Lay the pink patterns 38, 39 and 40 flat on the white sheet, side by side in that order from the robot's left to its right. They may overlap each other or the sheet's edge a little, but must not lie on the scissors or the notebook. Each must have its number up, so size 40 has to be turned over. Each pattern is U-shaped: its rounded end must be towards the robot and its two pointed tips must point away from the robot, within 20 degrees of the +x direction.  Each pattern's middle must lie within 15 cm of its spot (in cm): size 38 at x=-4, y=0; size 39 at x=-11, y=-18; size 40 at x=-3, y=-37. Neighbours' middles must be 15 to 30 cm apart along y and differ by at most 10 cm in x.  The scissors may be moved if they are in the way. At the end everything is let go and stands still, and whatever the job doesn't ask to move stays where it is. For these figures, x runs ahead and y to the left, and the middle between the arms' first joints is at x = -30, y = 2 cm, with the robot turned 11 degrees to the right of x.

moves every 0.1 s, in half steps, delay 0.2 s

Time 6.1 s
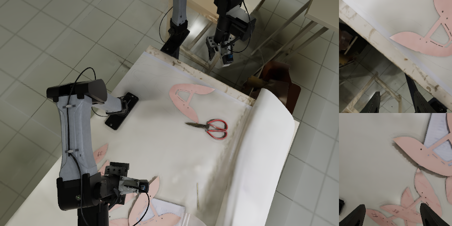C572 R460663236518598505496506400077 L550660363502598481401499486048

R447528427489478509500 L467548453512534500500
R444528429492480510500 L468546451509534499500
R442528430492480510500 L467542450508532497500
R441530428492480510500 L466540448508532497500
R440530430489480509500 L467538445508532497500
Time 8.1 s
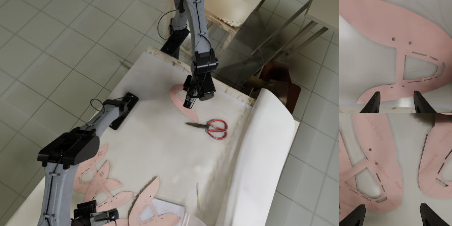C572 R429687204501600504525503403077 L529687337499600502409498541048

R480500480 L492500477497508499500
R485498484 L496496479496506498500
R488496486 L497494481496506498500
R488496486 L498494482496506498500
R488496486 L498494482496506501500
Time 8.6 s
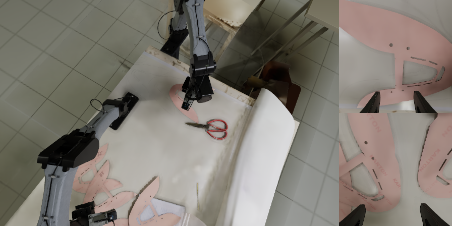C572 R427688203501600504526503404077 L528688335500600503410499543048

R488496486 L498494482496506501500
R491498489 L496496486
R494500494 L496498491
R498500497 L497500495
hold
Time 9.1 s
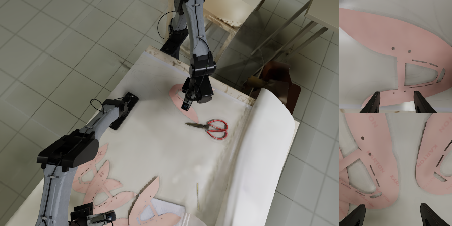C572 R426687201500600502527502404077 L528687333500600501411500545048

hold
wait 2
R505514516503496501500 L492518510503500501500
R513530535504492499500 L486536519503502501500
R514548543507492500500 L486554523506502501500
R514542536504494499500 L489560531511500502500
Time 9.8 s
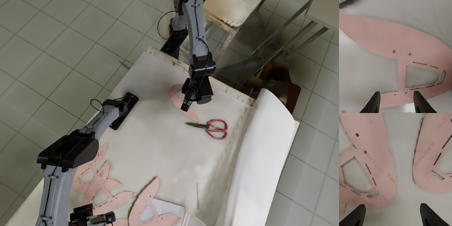C572 R426691201500600502528502404077 L527689332501600498411501546048

R511514517 L494550523508500502500
R509514518 L496544524508500502500
R509512521 L495530522508500502500
R510512522506498498500 L495520522507500503500
R511510524506498498494 L496516519506500501494
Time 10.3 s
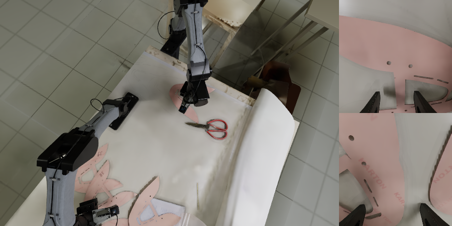C572 R426697203500600501529501404077 L527696333500600500411500546048

R513510523506498498494 L496514519506500501494
R512510526509498499489 L497512521506498501489
R513510523509498499489 L497512521506498501489
R511510524508498497489 L496510519506500501489
R508510523506500498489 L496510519506500501489
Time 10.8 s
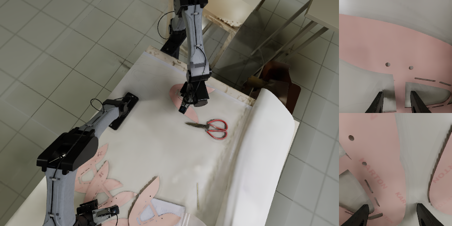C572 R426697203499600500529501404063 L527697333501600500411500547034

R508510519506500498489 L497510517506498501489
R507510514506500498489 L497510514506500501489
R507510510506500498489 L498510511506500501489
R507510510504500499489 L498510508506500501490
R505510508504500499489 L498510508506500501492
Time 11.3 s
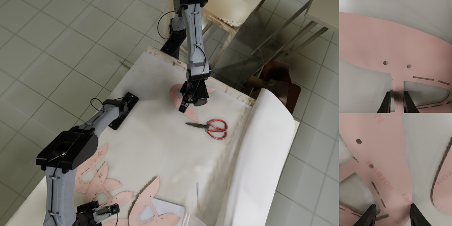C572 R426697204500600500530501404046 L526697334500600500411500547015

R505510508504500499489 L498510508504500502493
R505510508504500499494 L498508508504500502495
R504510507504500499494 L498510508506500501495
R502484496503500501494 L499504503503500501504
R502458484502500499504 L503498498
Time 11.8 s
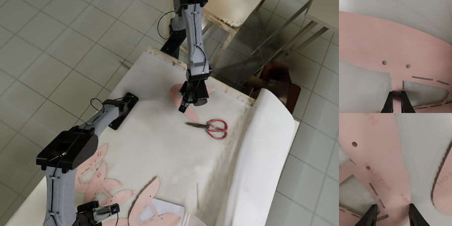C572 R426697204500600501530501404045 L526697334500600500411500547013

R501430480 L512492504
R499406462485500503500 L522486507500500500500
R498418461481500503500 L535484520
R498438461479500501500 L546480534
R499450465481500503500 L542480532
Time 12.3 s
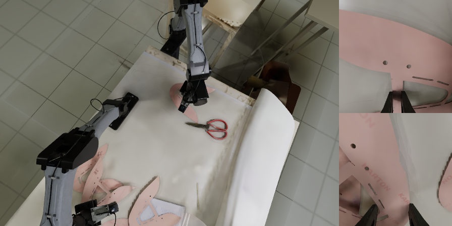C572 R427691208501599510530509405044 L527697336499600502412499548013

R499450465481500503500 L535464518
R499452465481500503500 L526452507495498496500
R499452465481500503500 L525444505493498497500
R499456469482500502500 L526438495490498495500
R500464478487500502500 L526434488484498494500
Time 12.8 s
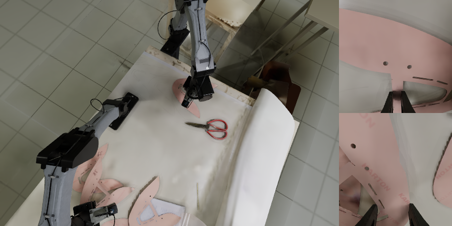C572 R427689206501600508530507405044 L530696343497600507412494547013

R500472486489500502500 L524432482483498492500
R501482490494500502500 L526432481483498492500
R501492497 L526434481484498494500
L528434477481498493500
L529434471480498491500
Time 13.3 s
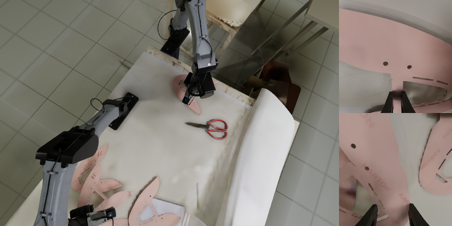C572 R427685204500600502530502405044 L530693346497600509412493547013

L527436468478498493500
L526440466480498491500
L525442469480498491500
L524442467480498491500
L524444467480498491500
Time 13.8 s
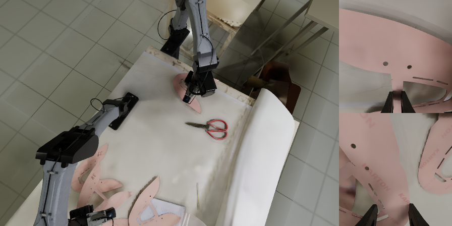C572 R427685204500600502530502405044 L531692346497600509412493547013

L521452474483500492500
L515474486490500495500
L508492497
hold
hold
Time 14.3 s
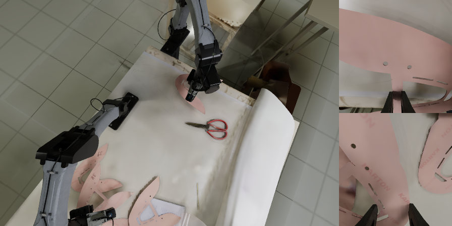C572 R427685204499600502530502405044 L533685342500600500412500547012

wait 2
R512502511 L510494489495496503500
R524502522500504500500 L520488480489494505500
R542502542502508499500 L535476463479488509500
R554500553502510499500 L541470454475486514500
R561498560502514499500 L544464443468484516500
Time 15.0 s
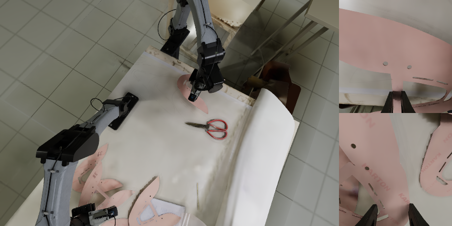C572 R431685208499600502529502404044 L539682340500600495409502542012

R562502562502514499500 L542468439467484519500
R560504563502516499500 L538472442469486522500
R559506564502518499500 L537476440469486522500
R557506565502518499500 L536482438470484524500
R557506565502518499500 L534490439473484525500
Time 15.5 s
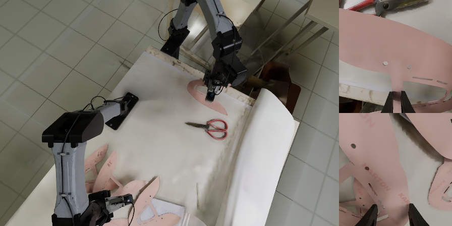C572 R443683219499600501524502403044 L551671330497596472405506531012

R555506567502520499500 L536490438471484526500
R554508568503520498500 L539488439471482526500
R550508570504522499500 L519500456482488524500
R547510572504522499500 L500512474491494520500
R545510573502522499500 L486522483498498516500
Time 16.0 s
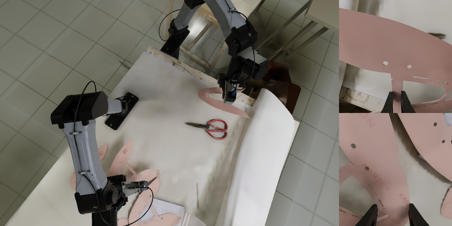C572 R457682233499600501514501401044 L561664320494588453402504520012

R542510575502522499500 L487526484500500514500
R540508576502522499500 L488526486500500512500
R539510577504524499500 L491526487500500512500
R537510579504524499500 L492522491501500509500
R535512580504526499500 L494512494502500506500
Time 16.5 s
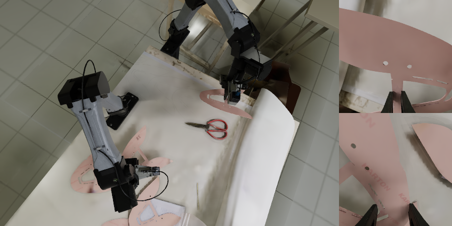C572 R465682247499600500506501400044 L561665318491587452402500519012

R532512582503526501500 L495504496
R529512581503528501500 L498500497
R525512582503530501500
R520512582503532501500
R517512584504532499500
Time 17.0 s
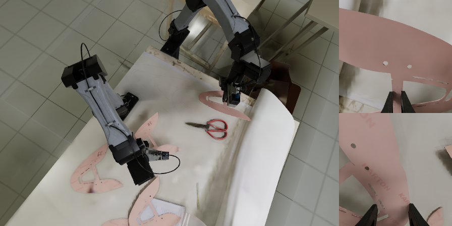C572 R474681265500600500493500400044 L560667317489587452402498519012

R515512586506534501500
R512512588507536503500
R511514591507538503500
R507514591507540503500
R506514589508542505500
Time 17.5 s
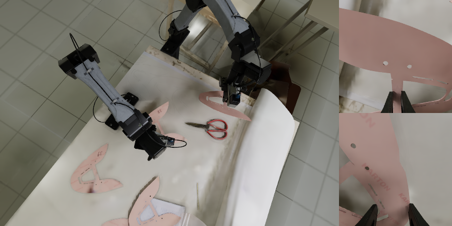C572 R479681282502600498479499402044 L560667317489587452402498519012

R506514589506546506500
R507514588506548506500
R508514586506550506500
R509514583506552506500
R511516583506554506500
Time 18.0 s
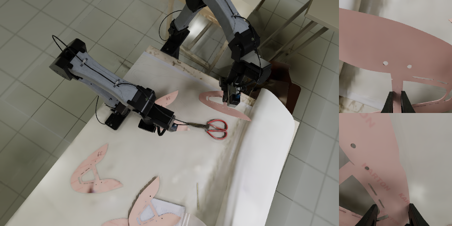C572 R483681300502600499461500408044 L560667317489587452402497519012

R513516582504554507500
R516516580504554507500
R523516576504552507500
R532516575504550507500
R540510576502548503500
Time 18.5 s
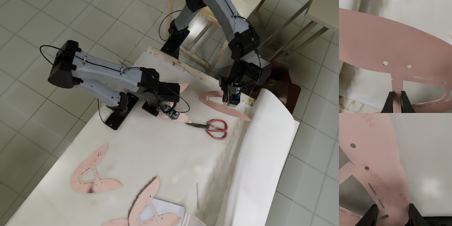C572 R487682317500600500441500419044 L560667318489587452402497519012

R544508579503544501500
R543508580503544501500
R538512580501542502500
R538514580501540502500
R527512552502530503500
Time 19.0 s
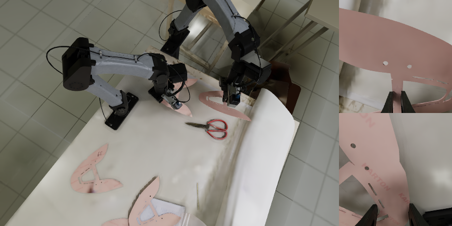C572 R494684334500600500426500433044 L560667318489587452402497519012

R524520544502526503500
R523524542501522502500
R523528550499518503500
R515522533499514503500
R513526520499512503500
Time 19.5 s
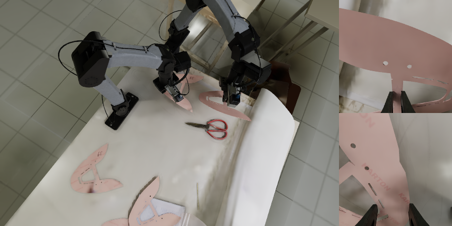C572 R497686342500600500419500442044 L560667318489587452402497519012

R513528513499508503500
R509534511501504504500
R504534509
R500534507
R493538504497502507500
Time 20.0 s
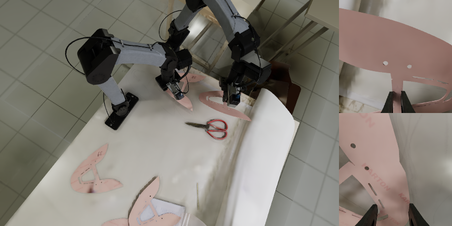C572 R500689345502600501416502446044 L560667318489587452402498519012

R491540501497502509500
R487542499495502510500
R485538495495500510500
R485532495497500509500
R486528493497500509500
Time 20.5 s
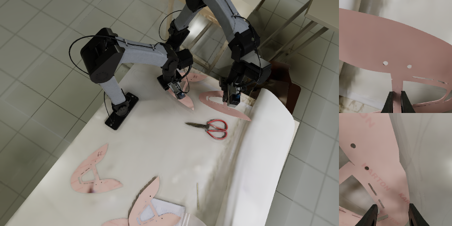C572 R501692347503600502416503446044 L560667318489587452402498519012

R487526494497500509500
R487526494497500509500
R487526494497500509500
R487522494495500508500
R492512498
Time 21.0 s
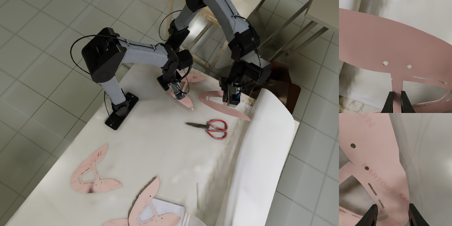C572 R500693347501600501416501446044 L560667318489587452402498519012

R497504499
hold
hold
hold
R500500500500500500516
R500500500500500500516
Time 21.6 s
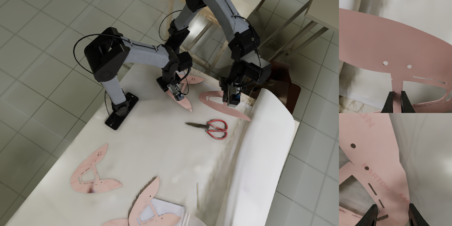C572 R499695346499600500416499446044 L560667318489587452402498519012

R500500500500500500510
hold
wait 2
R500474500
R502448499
R506424480
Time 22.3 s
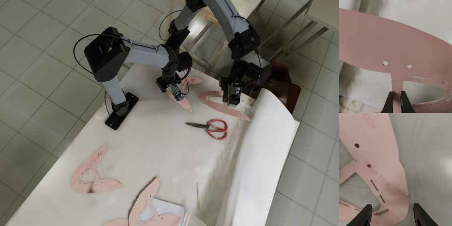C572 R498695345496600498416496446059 L560667318489587452402498519012

R523404466507502488500
R528420444507500486500
R528444429507500486500
R515464421505496490500
R506470417503494493500
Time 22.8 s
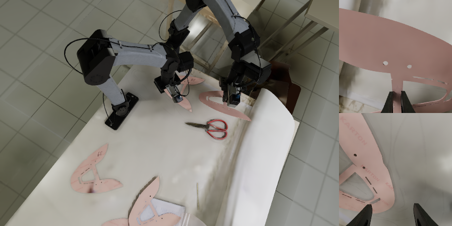C572 R498684337496600499414497450059 L560667318489587452402498519012

R492476414502492496496
R486482413501490497500
R480482415501490497500
R479482416501490497500
R474484417501490497500
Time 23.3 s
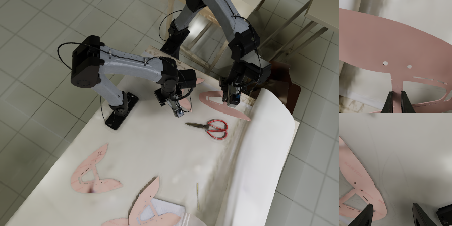C572 R498681320499600500412499452056 L560667318489587452402498519012

R471486416501490497500
R466486419501490497495
R465486420501490497495
R461486423499488498500
R460488424499488498500
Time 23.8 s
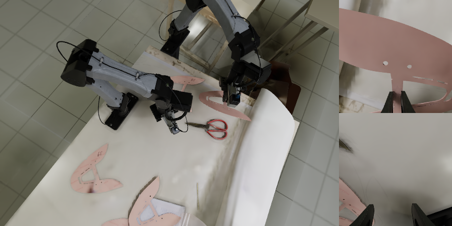C572 R493680301499600501411500454051 L560667318489587452402498519012

R456490426499488498500
R452490426499488498500
R449490429499488498500
R447490430499488498500
R446492432499488498495
